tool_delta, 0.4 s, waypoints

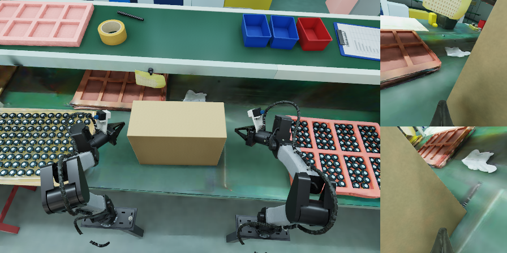R 222 806 458, -78 39 49, 63 49 60, 0. L -274 825 492, 63 21 75, 77 -24 -59, 0. Camera 977, 2 86 51, 100 -3 0

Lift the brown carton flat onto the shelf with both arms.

R473457513533509484500 L485565468475517525500
